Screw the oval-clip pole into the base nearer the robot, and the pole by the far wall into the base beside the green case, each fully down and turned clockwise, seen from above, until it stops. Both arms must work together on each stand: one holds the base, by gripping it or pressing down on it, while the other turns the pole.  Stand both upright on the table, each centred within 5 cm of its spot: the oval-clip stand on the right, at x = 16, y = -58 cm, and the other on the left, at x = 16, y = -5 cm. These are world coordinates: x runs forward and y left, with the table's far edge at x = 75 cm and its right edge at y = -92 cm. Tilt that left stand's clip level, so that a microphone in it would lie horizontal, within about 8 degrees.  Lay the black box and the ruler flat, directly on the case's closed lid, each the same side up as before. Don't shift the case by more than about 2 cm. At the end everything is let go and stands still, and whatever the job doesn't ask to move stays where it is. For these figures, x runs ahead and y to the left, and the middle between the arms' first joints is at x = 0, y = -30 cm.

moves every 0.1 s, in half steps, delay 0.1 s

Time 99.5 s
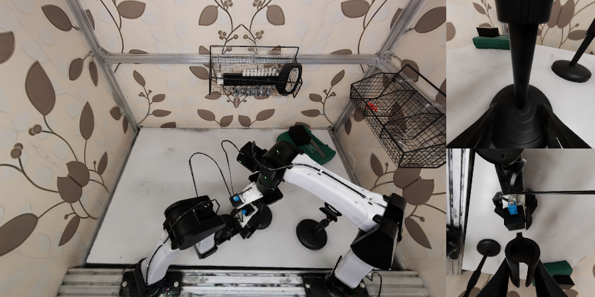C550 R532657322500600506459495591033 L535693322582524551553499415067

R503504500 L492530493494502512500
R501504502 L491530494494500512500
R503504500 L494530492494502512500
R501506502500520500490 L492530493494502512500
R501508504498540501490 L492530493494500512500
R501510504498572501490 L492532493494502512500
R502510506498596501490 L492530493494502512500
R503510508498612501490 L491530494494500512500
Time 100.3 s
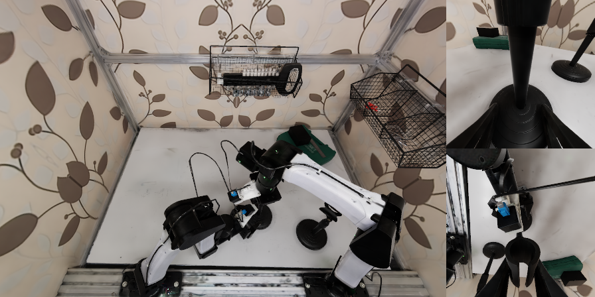C550 R532657323501600507483494598033 L535693322582524551553499415067

R503508508498620501490 L494532492494502512500
R505506506498624501490 L492530493494502512500
R506504505498626501490 L492530493494500512500
R510504503498628501490 L492532493494502512500
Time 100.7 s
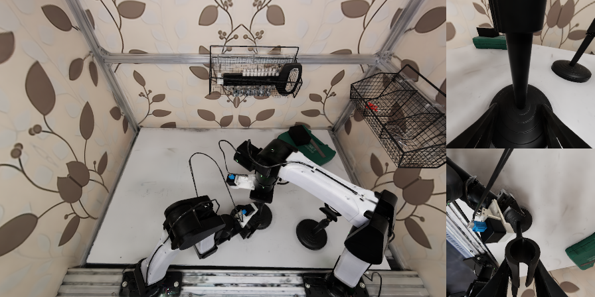C550 R532658325505600507538492592033 L535693322582524551553499415067

R508504501498628504490 L492530493494502512500
R509504498498630504490 L491530494494500512500
R508504497496632505490 L491532494494500512500
R506504498496634505490 L490530497494498512500
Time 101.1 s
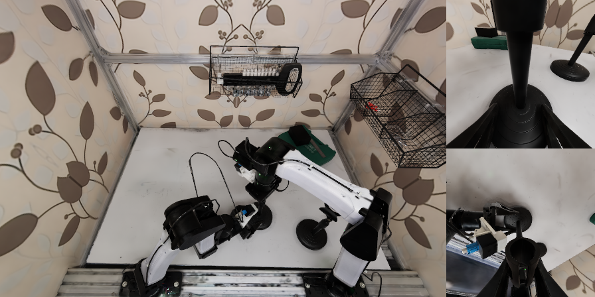C550 R534658325509599505582490556033 L535693322583524549551499414067

R504504499498634507490 L490530500494496512500
R500504500500620507490 L487532500494496512500
R495502504502608509490 L487532503494494515500
R489502506503576508490 L486532505495492514500
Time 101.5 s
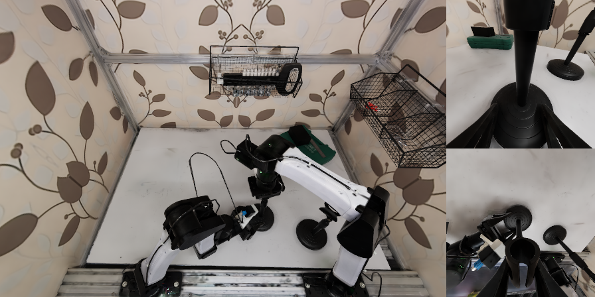C550 R537658323512599499599488505033 L535693320585524547549498413067

R486502508503550508490 L486532505495492514500
R484502509502530509490 L486532508497492515500
R484502512503520510490 L486532508497492515500
R483502511503516510490 L486532508497492515500
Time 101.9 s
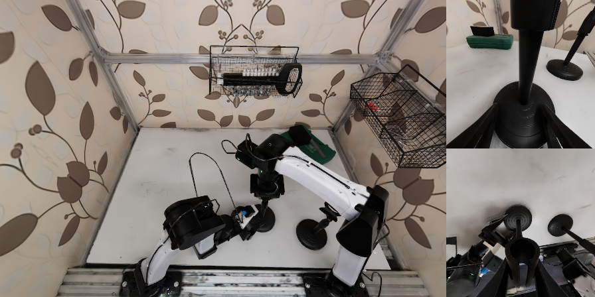C550 R537658323513599497599487489033 L535693320585524547549497413067

R483502511503514510490 L486532508497492515500
R481502512503510510490 L486532508497492515500
R481502512503506510490 L485532507497492515500
R480502510504504509490 L485532507497492515500
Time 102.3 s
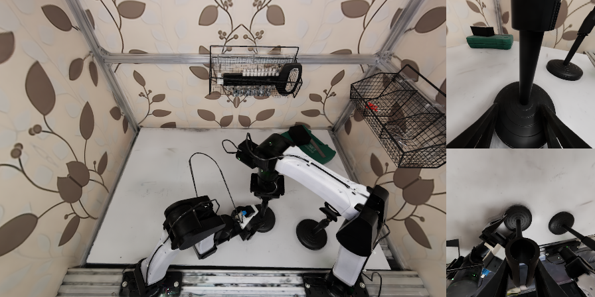C550 R538658323513599496598487484033 L535693320585524547549497413067

R480502510504502509490 L485532507497492515500
R481502512504500509490 L486532508497492515500
R484502512504500509490 L486532508497492515500
R483502511503498508490 L486532508497492515500
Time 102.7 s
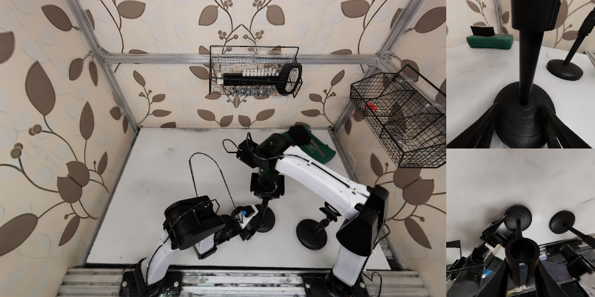C550 R538658323512599496598487482033 L535693320585524547549497413067

R483502511503498508490 L485532507497492515500
R483502511505498506490 L485532507497492515500
R489506509505512506490 L486532505497492515500
R495508506505526506490 L485532507497492515500
R496508505505546506490 L485532507497492515500
R495508504505562506490 L485532507497494515500
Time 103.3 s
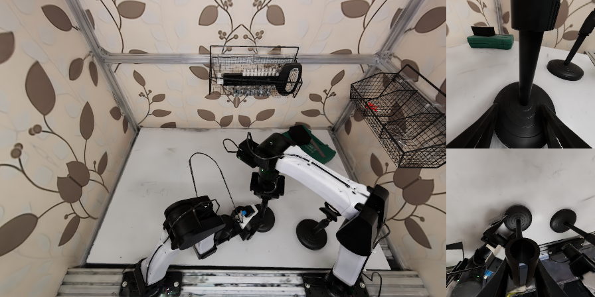C550 R538658323512599496596488474033 L535693320585524547549497413067

R494508502505564506490 L485532507497494515500
R493508500505560506490 L486532505497494515500
R494508499504542505490 L488532504497494515500
R494508499502526506490 L490532503497494515500
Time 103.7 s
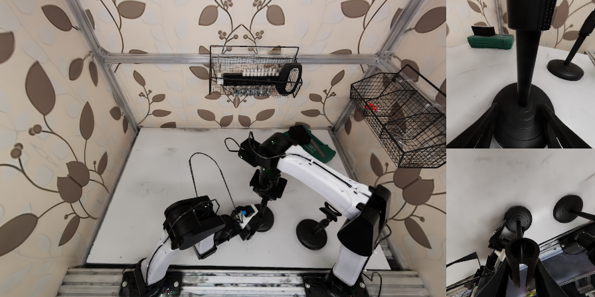C550 R538658323510599495585489448033 L535693320585524547550497413067

R493508500501514504490 L488532504497494515500
R493508500501508504490 L486532505497494515500
R493508500501504504490 L486532505497494515500
R493508500 L486532505497494515500
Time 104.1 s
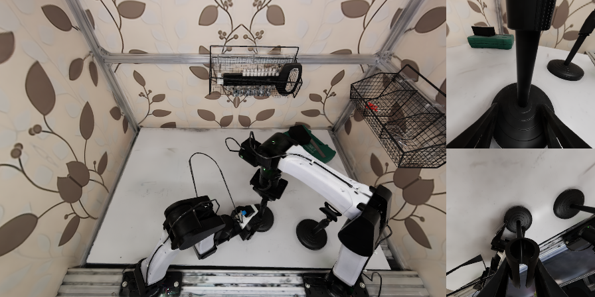C550 R538658323510599495582489444033 L535693321585524548550497413067

R493508500 L488532504497494515500
R493508500 L488532504497494515500
R493508500 L488532504497494515500
R493508500 L486532505497494515500
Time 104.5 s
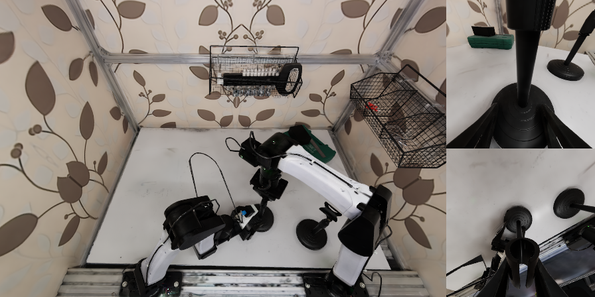C550 R538658323510599495581489443033 L535693321585524548550497413067

R493508500 L486532505497494515500
R493508500 L486532505497494515500
R493508500 L488532504497494515500
R497506500501508502490 L488532504497494515500
R502506499502514499490 L486532505497494515500
R503506498502526499490 L486532505497494515500
R504506499502536499490 L486532505497494515500
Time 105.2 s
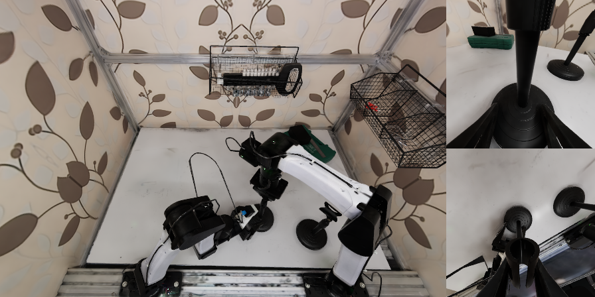C550 R538658323510599495578489439033 L535693321585524548550497413067

R506506498500542500490 L488532504497494515500
R505506496500544500490 L488532504497494515500
R504506495500546500490 L488532504497494515500
R505506494500546500490 L486532505495494514500
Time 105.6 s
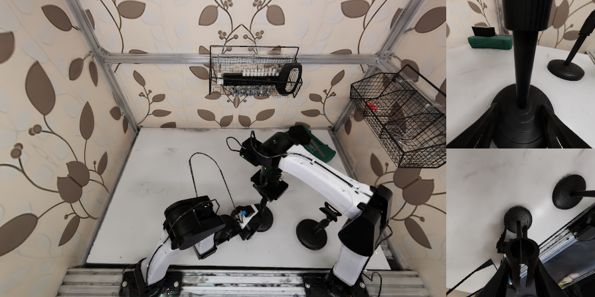C550 R538658323508599493565490425033 L535693321584524548550498413067

R505506494500546497490 L488532504495494514500
R508506494500546497490 L488534504494494515500
R510506493500540497490 L490534503494496515500
R511506494500536497490 L488534504494496515500
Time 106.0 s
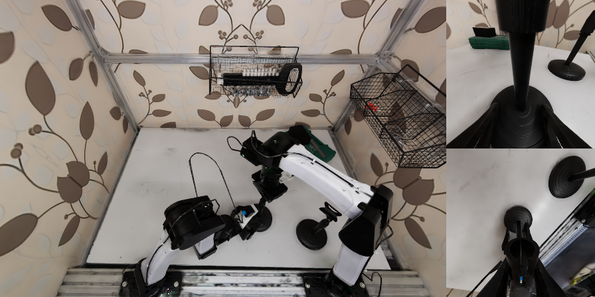C550 R537658323506599492547490413033 L535693321584524548550498414067

R511506494500526497490 L488534501494496515500
R512506496499516496490 L490534500493496513500
R512506496501508494490 L490534500493496513500
R513506497501504494490 L490534500493496513500
